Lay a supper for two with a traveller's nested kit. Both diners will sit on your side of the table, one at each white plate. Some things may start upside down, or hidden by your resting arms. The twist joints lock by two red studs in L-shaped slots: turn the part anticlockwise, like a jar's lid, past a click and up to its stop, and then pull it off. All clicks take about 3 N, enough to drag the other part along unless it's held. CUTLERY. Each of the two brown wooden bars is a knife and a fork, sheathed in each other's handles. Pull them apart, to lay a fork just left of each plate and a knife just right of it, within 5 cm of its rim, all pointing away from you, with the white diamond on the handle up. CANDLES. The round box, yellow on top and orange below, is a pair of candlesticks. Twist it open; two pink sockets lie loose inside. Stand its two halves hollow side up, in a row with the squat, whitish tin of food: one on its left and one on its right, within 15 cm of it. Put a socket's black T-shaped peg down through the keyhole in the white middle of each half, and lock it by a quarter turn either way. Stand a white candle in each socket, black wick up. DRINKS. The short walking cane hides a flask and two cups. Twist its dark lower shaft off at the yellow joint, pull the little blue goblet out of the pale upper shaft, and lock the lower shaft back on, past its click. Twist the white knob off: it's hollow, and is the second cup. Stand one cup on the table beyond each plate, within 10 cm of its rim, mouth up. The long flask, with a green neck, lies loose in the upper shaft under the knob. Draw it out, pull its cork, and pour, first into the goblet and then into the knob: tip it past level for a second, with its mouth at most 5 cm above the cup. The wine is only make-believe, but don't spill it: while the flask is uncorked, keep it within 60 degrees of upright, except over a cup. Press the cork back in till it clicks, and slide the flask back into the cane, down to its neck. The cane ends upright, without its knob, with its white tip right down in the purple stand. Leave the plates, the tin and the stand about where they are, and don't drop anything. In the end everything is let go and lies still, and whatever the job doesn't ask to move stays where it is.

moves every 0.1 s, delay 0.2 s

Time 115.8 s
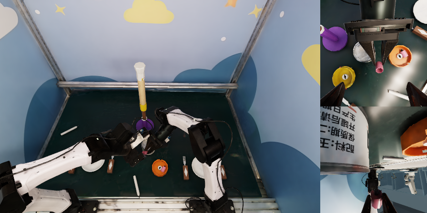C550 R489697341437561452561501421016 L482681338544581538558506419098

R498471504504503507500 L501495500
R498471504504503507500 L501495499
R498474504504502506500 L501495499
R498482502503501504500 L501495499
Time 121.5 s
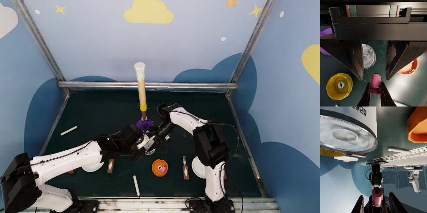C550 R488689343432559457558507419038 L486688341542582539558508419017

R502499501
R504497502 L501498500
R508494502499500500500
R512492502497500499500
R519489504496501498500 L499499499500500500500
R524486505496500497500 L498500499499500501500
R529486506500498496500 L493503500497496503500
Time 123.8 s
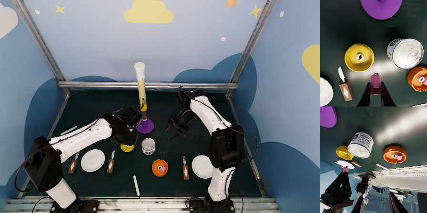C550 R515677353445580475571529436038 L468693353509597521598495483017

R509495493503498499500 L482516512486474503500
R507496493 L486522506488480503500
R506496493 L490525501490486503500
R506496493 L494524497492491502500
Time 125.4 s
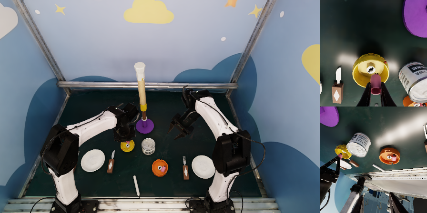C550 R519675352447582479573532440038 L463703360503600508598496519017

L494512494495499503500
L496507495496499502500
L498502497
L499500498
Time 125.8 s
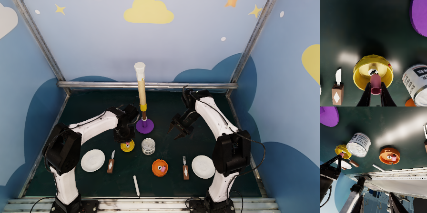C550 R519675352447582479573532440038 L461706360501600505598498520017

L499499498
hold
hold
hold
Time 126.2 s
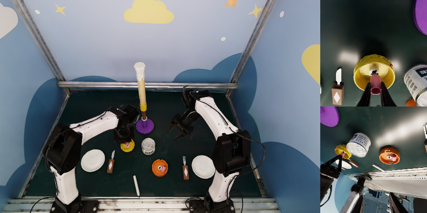C550 R519675352447582479573532440038 L461707359500600504598499521017

hold
hold
hold
L500499502
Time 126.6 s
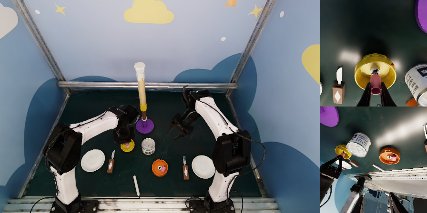C550 R519675352447582479573532440038 L461707359500600503598499521017

L500499502
L500500502
L500500503
L501503502
L501506502499500501500
L501506502
L502507503
L502507503499500501500
L501507503
L501505502
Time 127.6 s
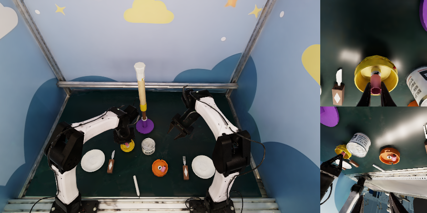C550 R519675352447582479573532440038 L461709359499600502598500521017

L501501502
L501501502
L501501502
L501501502
L501501502
L501501502
L501501502
L501501502
L501501502
L501501502
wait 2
L500501500500504501500
L500501500500509501500
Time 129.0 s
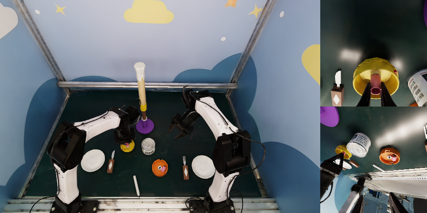C550 R519675352447582479573532440038 L461710359498600500598502521017

L500501500500516500500
L500501500500524500500
L500501500500528500500
L499501500500531501500
L499501500500532500500
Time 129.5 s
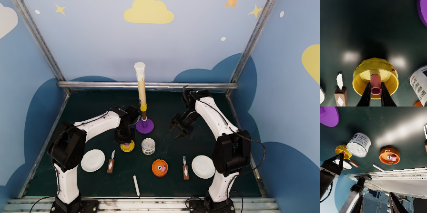C550 R519675352447582479573532440038 L461710359499600501600501506017

L499501500500533500500
L499501500500533500500
L499501500500533500500
L499501499500533500500
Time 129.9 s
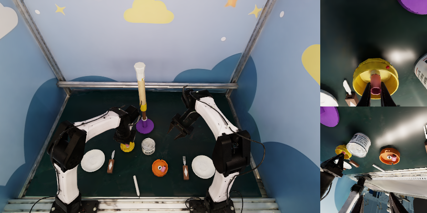C550 R519675352447582479573532440038 L461710359499600501597501477017

L499501500500533500500
L499501500500533500500
L498501500500533500500
L498501500500533500500
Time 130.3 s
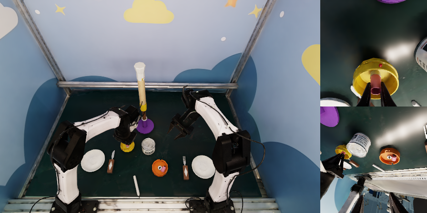C550 R519675352447582479573532440038 L461710359500600501587500450017

L498501500500533500500
L498501500500533500500
L498501500500533500500
L498501501500533500500
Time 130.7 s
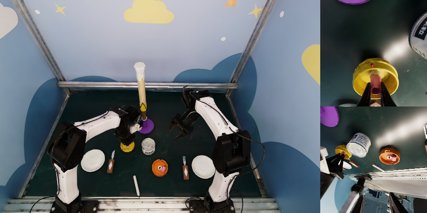C550 R519675352447582479573532440038 L461710359501600500569500427017

L498501501500533500500
L498501501500533500500
L498501501500533500500
L498501501500528500500
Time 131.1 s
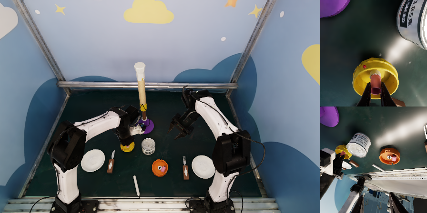C550 R519675352447582479573532440038 L461710358501600500544499410017

L498501502500524500500
L498501502500516500500
L498501502500511500500
L498501502500506500500
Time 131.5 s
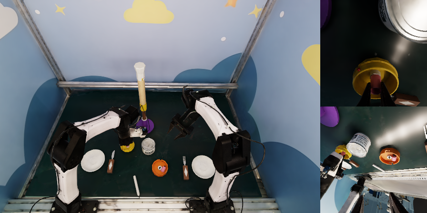C550 R519675352447582479573532440038 L461710358501600500525499403017

L498501502501504500500
L498501502501503500500
L498501502
L498501502
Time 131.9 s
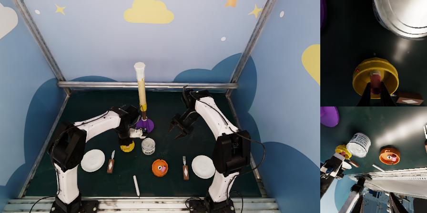C550 R519675352447582479573532440038 L461710358501600499519499402017

L498501502
L498501502
L499501501
L499501501
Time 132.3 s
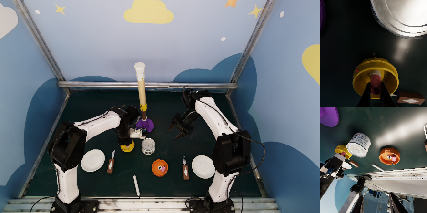C550 R519675352447582479573532440038 L461710358502600499517499402017

L499501501
L499501502
L499501502500500500519
L499501501500499500519
L499500500500499500512
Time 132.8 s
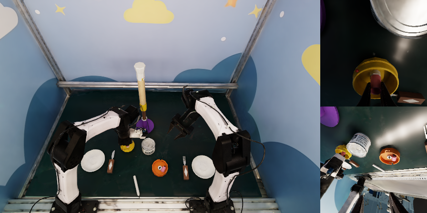C550 R519675352447582479573532440038 L461710359502600499517499401020

L500497496
L501497495
L501497495
R506498500503499497500 L501492495
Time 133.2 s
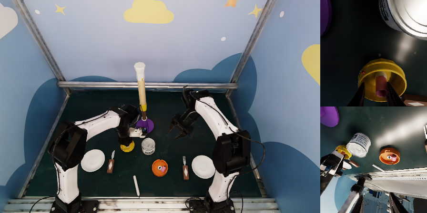C550 R519675352447582479573532440038 L460711361502600501518501402035

R513496500506497495500 L500487496
R526493499512494490500 L500473494
R536489498517492487500 L500459494499499500500
R543484496521489484500 L511453489500493499500
R546481494522488483500 L521453483501487498500
R546482495522487481500 L529463473501481497500
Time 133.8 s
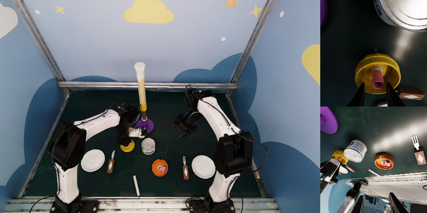C550 R527674353455588486578531446038 L460705359500600499519499402035

R547485496521488481500 L532472469500477497500
R546485497522487481500 L533479470500474497500
R546484498522487482500 L536481472501471496500
R534485499518489486500 L528483481502476496500
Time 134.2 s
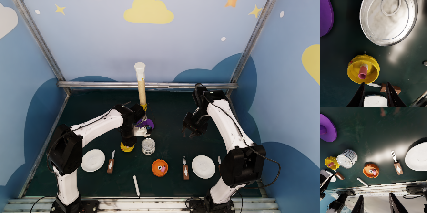C550 R540670352470596500588527460038 L469699351500600499534499406035

R531484501519489487500 L530484482502476495500
R530485502519489487500 L533486482501475495500
R528486502518490489500 L532486485502478495500
R529483503519490489500 L537492483501478494500
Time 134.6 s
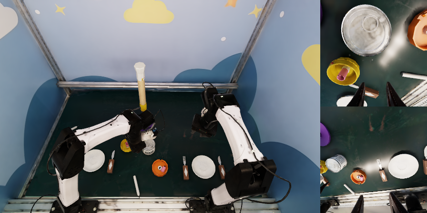C550 R548667351480597510593523470038 L477698345500600500550500414035

R528482503519490489500 L539499482500478495500
R527483503518490489500 L538503484499478496500
R527483503519490488500 L542509485499478496500
R527483504519490488500 L542512487500478496500
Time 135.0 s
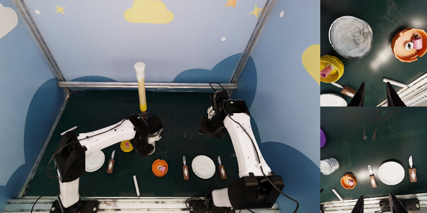C550 R557664349487596523597518481038 L488696337503600501567499426035

R526483504518490488500 L540512488500479496500
R521484506515491489500 L533508492501483496500
R517485506514492490500 L528506495501485496500
R515487506512493491500 L524506496501487496500
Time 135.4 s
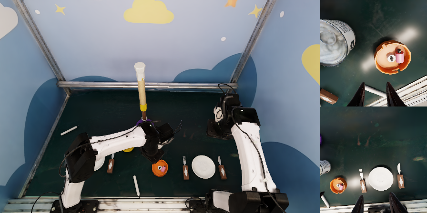C550 R565661348492594534599512490038 L498701332504600501578498438035

R515488505512495492500 L523506496501488497500
R513487505512495493500 L521506496500490497500
R511487505511496493500 L519504497501492498500
R509487506510496494500 L517503499501493498500
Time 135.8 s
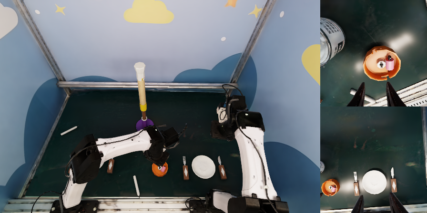C550 R568661348495592539600508495038 L503703330505600502584497446035

R508487506510496494500 L516503499501494498500
R509488505510497495500 L515503499501494498500
R508488505510497495500 L514504498501495498500
R506488505509498496500 L513502499501496498500
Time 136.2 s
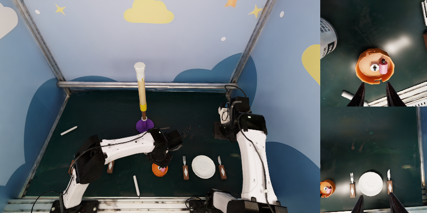C550 R570660348497591541600505498038 L506705329505600502587497451035

R503488506509497496500 L511501500501497498500
R502489506508498497500 L509499501501498498500
R502489506508498497500 L508499502
R502489506507499498500 L508499502
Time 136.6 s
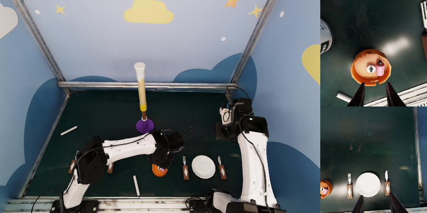C550 R572660348498590543600503499038 L508706329506600502588496453035

R502490505506499498500 L507499502
R501493504504500499500 L506500501
R501496503 L503500500
R500497502 L502501500
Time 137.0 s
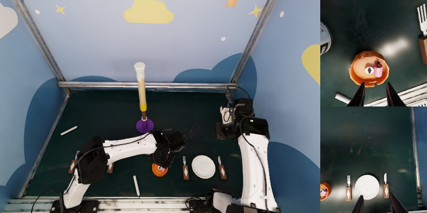C550 R572658349499588547600502500038 L509705329507600503589495454035

R500498501
hold
hold
hold
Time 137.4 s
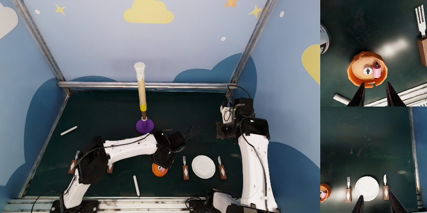C550 R572658349499588548600501500038 L509706329507600503589495454035

L500501501500500501495
L501503501500499501495
L500505501500499502490
L499507500500499502491
L499507500499499502494
L500507500499498502500
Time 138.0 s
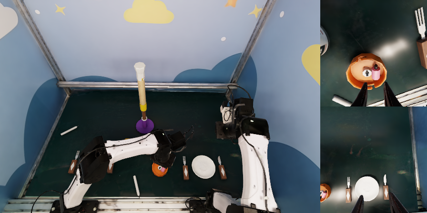C550 R572658349499588548600501500038 L510707329506600503589496455023

L501507500
L500506500
L499509499499499502500
L499511499499500503500
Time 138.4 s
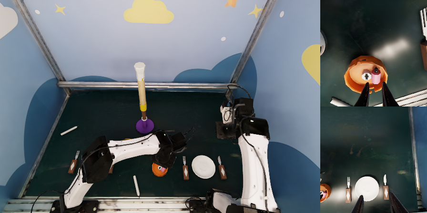C550 R572657349499588548600501500038 L511709330505600503590497456022

L499513499499500503500
L499509499
L500507499499500502500
L501506499
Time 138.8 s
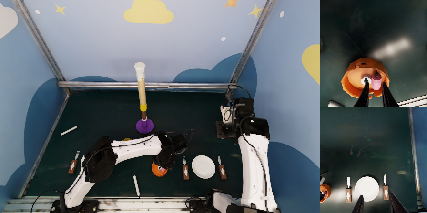C550 R572657349499587548600501500038 L510713329502600501590499456022

L501507499499500502500
L499508498
L497508497499500503500
L496508497499500503500
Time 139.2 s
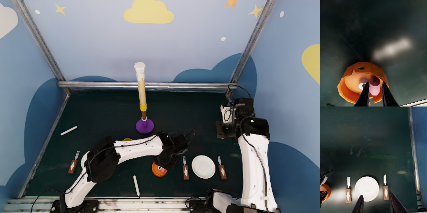C550 R572657349499587548600501500038 L512714330503600501590498456022

L496508497499500503500
L496507497499500503500
L496507497499500503500
L496508497498500503500
L496508497498500503500
L496507497
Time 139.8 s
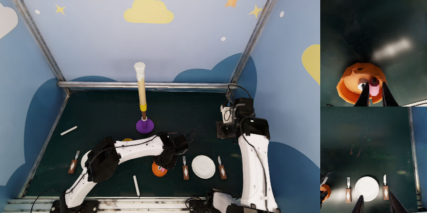C550 R572657349499587548600501500038 L512714330502600502590499456022

L496507497
L496507497
L496507498
L496507498
L496507498
L496507497
L497507497
L497507497
L497507497
L497507497
L497507497
L497507497
L497507497
L496507497
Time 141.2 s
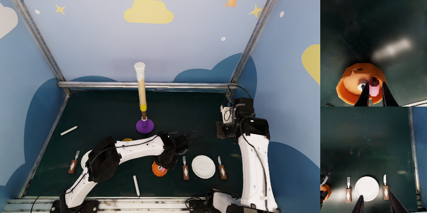C550 R572657349499588548600501500038 L512714330502600502590499456022

L496507497
L496507497
L496507497
L496507497
L496507497
L496507497
L496507497
L496500497499501500500
L496493497500501499500
L496486497501501497500
L495480497501501496500
L496480497501501496500
L498480497501500496500
